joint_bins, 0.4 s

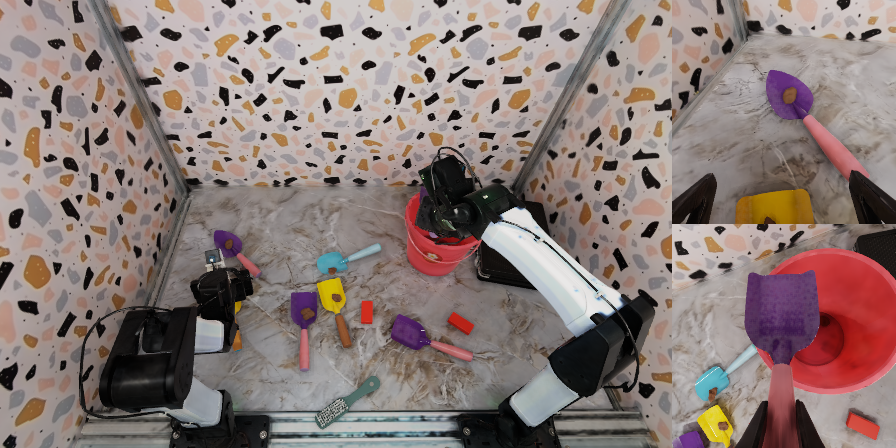R joints 30 95 97 -61 20 41, 378 -162 274, 61 -6 -79, -27 -95 -14, 19. L joints 3 88 16 44 -12 -4, 355 357 80, 87 25 -43, 26 -96 -1, 93. Camera -138 67 871, 65 -1 -76, -1 -100 0

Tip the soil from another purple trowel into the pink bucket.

128 128 128 128 128 128 0 128 128 128 128 128 128 255
